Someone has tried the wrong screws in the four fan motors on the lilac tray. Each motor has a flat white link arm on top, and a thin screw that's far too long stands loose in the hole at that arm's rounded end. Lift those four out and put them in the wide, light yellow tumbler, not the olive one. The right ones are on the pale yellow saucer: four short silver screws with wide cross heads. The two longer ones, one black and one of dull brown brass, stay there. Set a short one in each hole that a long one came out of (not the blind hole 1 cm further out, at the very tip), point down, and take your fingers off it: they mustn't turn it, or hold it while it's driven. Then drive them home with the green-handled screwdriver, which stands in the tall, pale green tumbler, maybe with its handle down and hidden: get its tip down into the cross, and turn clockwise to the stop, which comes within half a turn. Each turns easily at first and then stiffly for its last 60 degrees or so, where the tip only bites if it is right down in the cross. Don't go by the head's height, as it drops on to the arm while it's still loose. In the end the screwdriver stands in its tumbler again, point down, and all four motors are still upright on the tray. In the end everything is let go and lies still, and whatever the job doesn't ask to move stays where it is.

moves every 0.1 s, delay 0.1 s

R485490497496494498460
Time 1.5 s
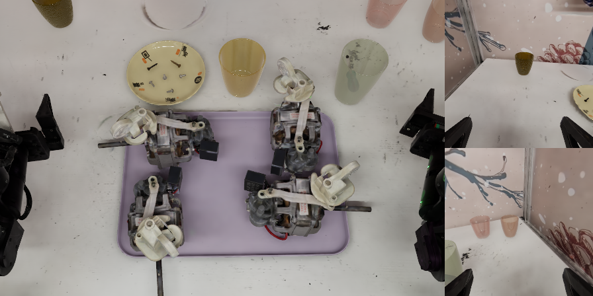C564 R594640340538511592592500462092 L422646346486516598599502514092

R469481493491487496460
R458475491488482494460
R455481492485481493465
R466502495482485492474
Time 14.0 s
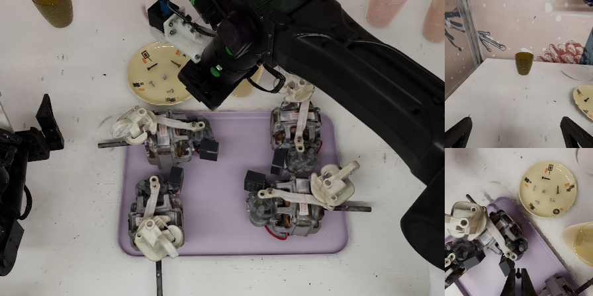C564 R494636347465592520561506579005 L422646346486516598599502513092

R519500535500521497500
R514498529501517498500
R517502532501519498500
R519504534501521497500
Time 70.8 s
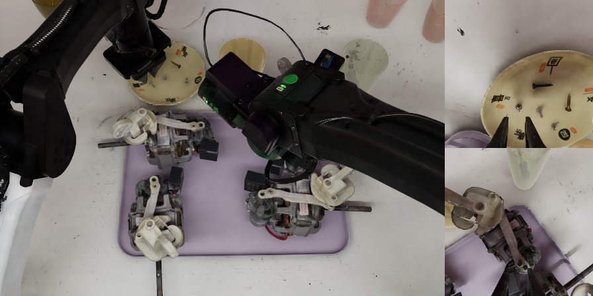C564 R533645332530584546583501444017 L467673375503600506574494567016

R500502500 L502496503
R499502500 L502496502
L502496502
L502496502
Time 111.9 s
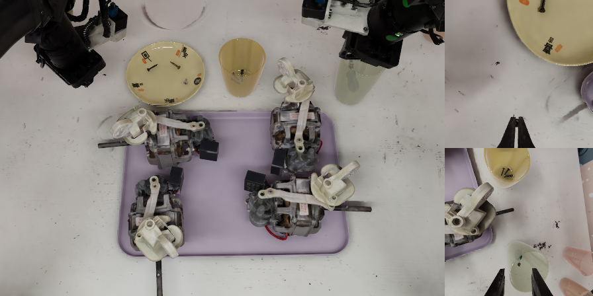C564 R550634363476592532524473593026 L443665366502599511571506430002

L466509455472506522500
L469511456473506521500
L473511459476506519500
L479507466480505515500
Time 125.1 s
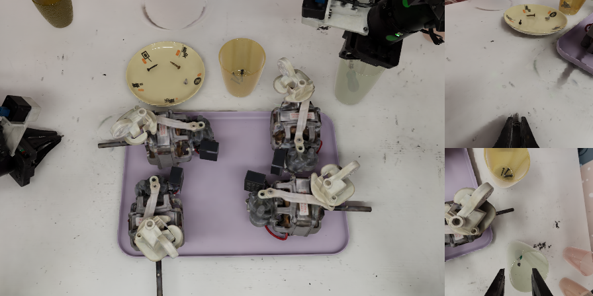C564 R550634363476592532524473593026 L430676345561548562571500430007

hold
L500490499
L500480499499501500500
L504470489494502501500
L507462482489503503500
L512456473485506506500
L515456465480508509500
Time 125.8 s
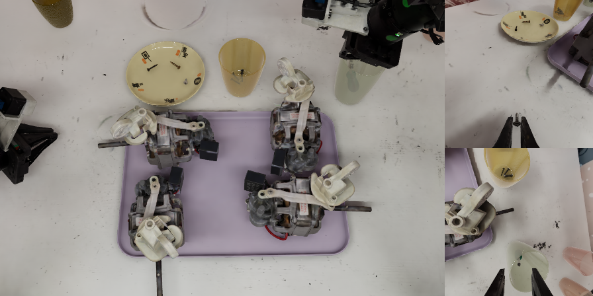C564 R550634363476592532524473593026 L431667343562552559570498429007

L519461459477509512500
L522466456475510514500
L523475455474511516500
L521480455474511518500
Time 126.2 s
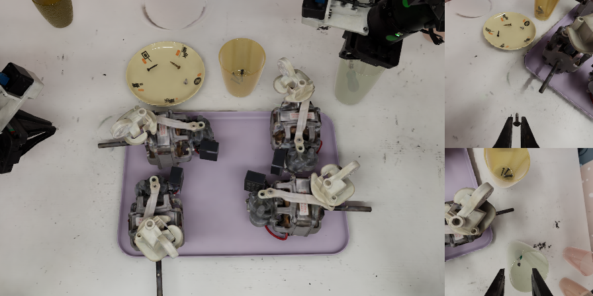C564 R550634363476592532524473593026 L437652336559567545564496423007

L520483459476511520500
L518483462479511521500
L517483466483511522500
L516483469485511522500
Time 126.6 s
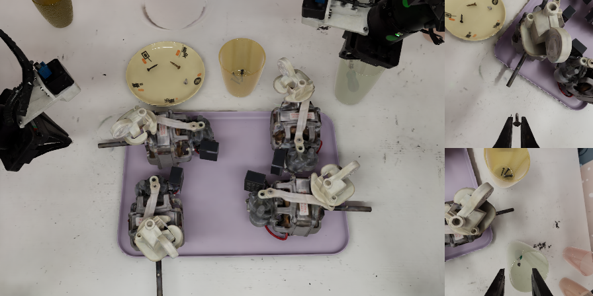C564 R550634363476592532524473593026 L447647328550584523553491416007

L515485471486511523500
L514486474487511523500
L512490475488510524500
L510492476488510526500
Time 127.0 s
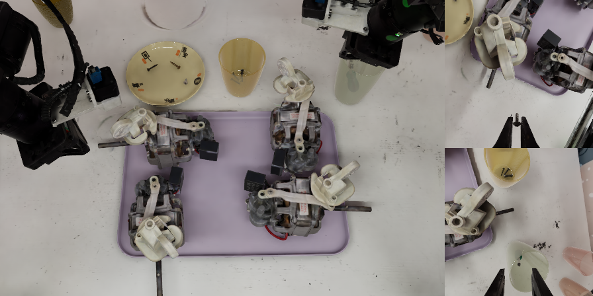C564 R550634363476592532524473593026 L456643321534594508540494409007

L510493479491511526500
L511494482493511526500
L511497485495512525500
L512499488496512525500
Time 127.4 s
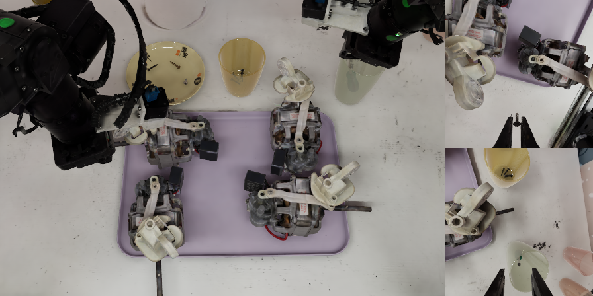C564 R550634363476592532524473593026 L464642317512599499526496403007

L513503492498513524500
L512505494499512522500
L506503496499509518500
L502502497499506514500
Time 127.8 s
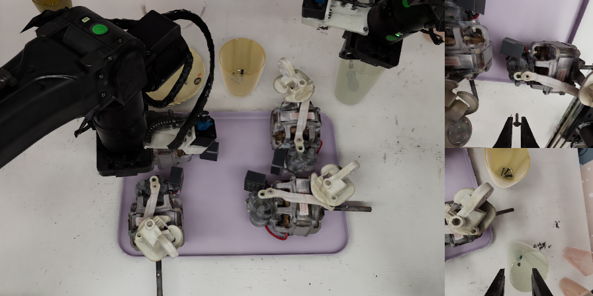C564 R550634363476592532524473593026 L473645314492600497510498401007

L500500498500504511500
L501500498499504509500
L501499497499504508500
L501499497499503507500
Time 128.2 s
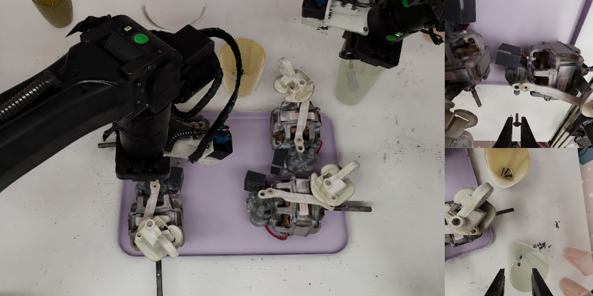C564 R550634363476592532524473593026 L476648314484599499504499400007

L500499497499503507500
L500498497499502507500
L500499498498503506500
L498498497498502506500
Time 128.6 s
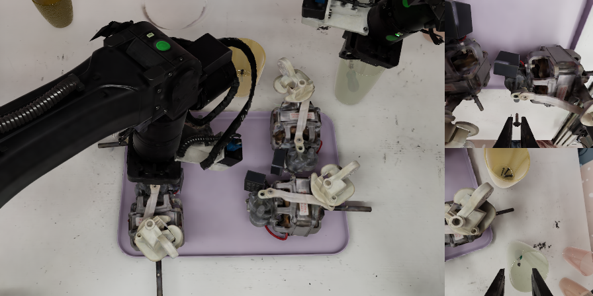C564 R550634363476592532524473593026 L479650314481598500500500400007

L496496497498501505500
L494495497499501505500
L493494497499500504500
L493494497498500504500
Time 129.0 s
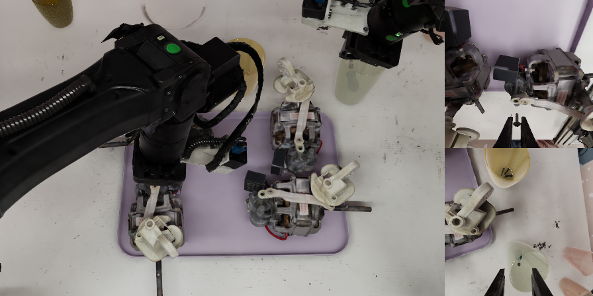C564 R550634363476592532524473593026 L480650314480598500499500400007

L493494497498500504500
L494495497498500504500
L495497497499500503500
L496499498
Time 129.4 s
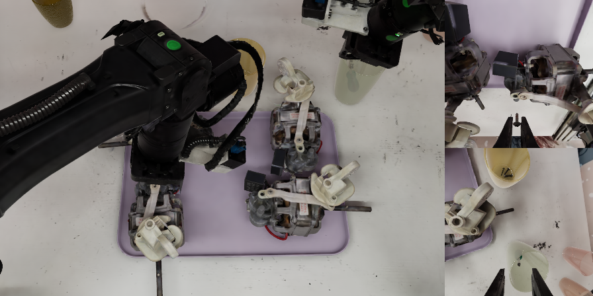C564 R550634363476592532524473593026 L478649314478597499499499400007

L498500499
hold
hold
hold
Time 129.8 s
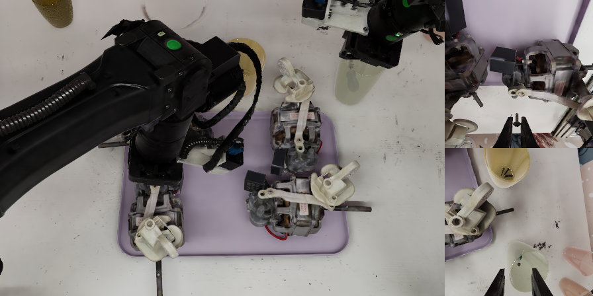C564 R550634363476592532524473593026 L478649313476597499499498400007

L503503499
L504505498
L506507497
L507509497
L506510498
L505511498
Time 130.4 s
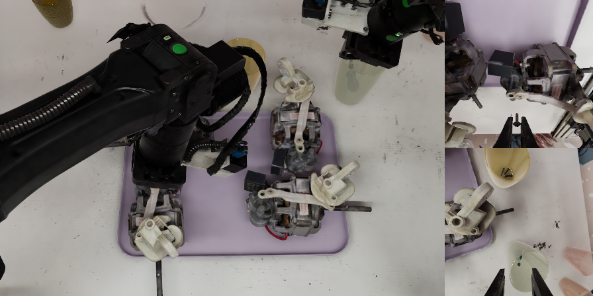C564 R550634363476592532524473593026 L479649313476597499498499400007

L502511499
L501511499
L501509499
L502507500
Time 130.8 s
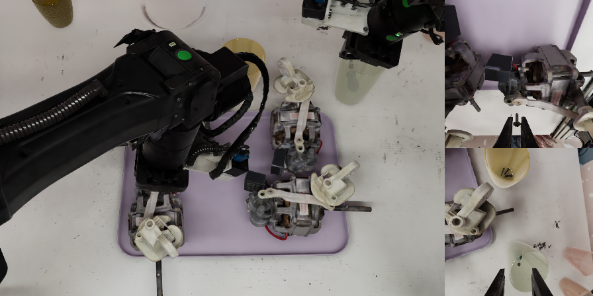C564 R550634363476592532524473593026 L479651312475597499499498400007

L502505500
L502505500
L501504500
L501504499
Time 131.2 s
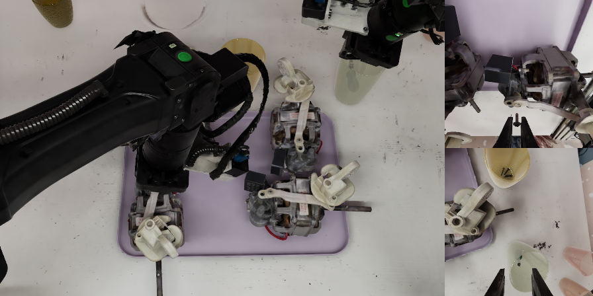C564 R550634363476592532524473593026 L479652312476597499499499400007

L501504499
L501502499
hold
hold
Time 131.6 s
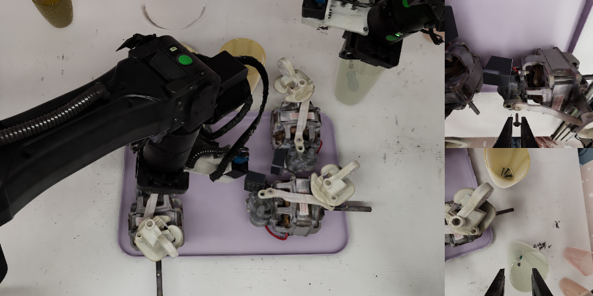C564 R550634363476592532524473593026 L479653312476597499499499400007

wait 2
L500500499
L500501499
L500502499
L501502500
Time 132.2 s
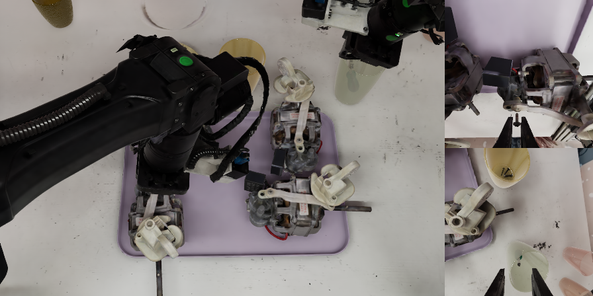C564 R550634363476592532524473593026 L479653312476597499499499400007

L501503501
L501503501
L501504501
L501504501
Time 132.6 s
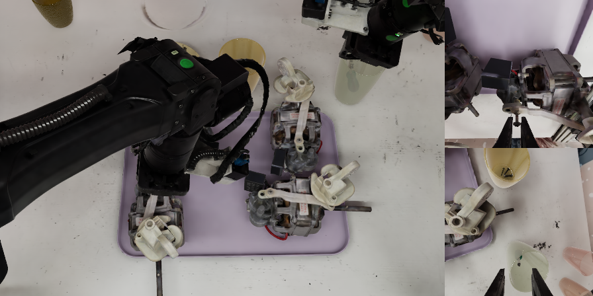C564 R550634363476592532524473593026 L480654312476597499499499400007

L500505500
L500505500
L499504500
L499502500
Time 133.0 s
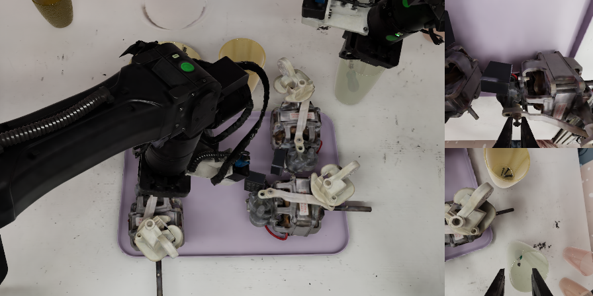C564 R550634363476592532524473593026 L480655312476597499498499400007

L499502500
L499502500
L499502500
L498502500
L499501500
L499502500
L499501499499500500514
L499501500499500500509
hold
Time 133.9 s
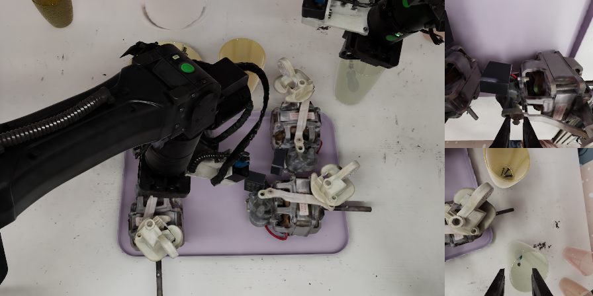C564 R550634363476592532524473593026 L480656312476597499499499400015

L501499501
L502498501
L502498501
L502498501
L501490500
L500482499499500500500
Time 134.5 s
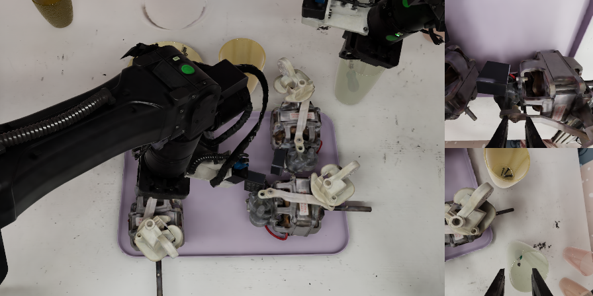C564 R550634363476592532524473593026 L480656311476597499499498400016

L494473500499500499500
L487468500497500499500
L475463506497498495511
L466456513498496490511
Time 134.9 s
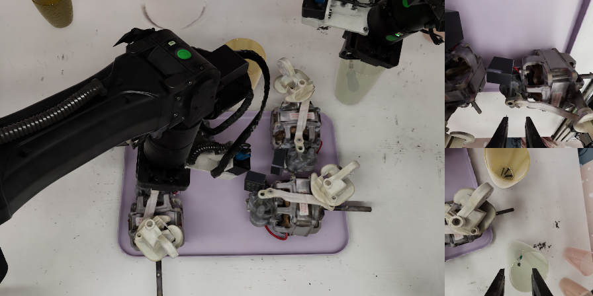C564 R550634363476592532524473593026 L480650313478597498499498400019

L460451523502492485506
L459448528505490481500
L467456530506491480500
L474466529505492480500
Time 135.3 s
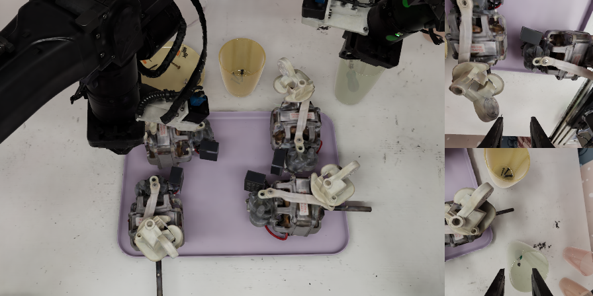C564 R550634363476592532524473593026 L467638323492600498512499401027

L485477521503495483500
L492483525504494481500
L495488532506493478500
L499492526505495483500
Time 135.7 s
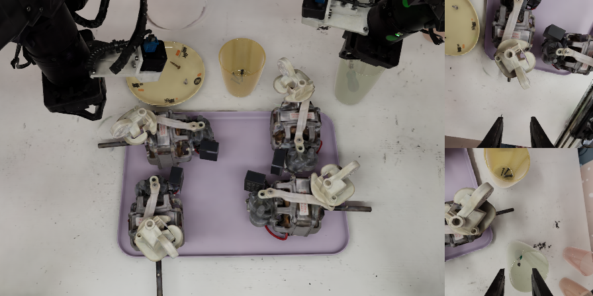C564 R550634363476592532524473593026 L459630333511599502524499403027

L503498533507494481500
L508502539508494479500
L510505547510493476500
L508509552511491474500
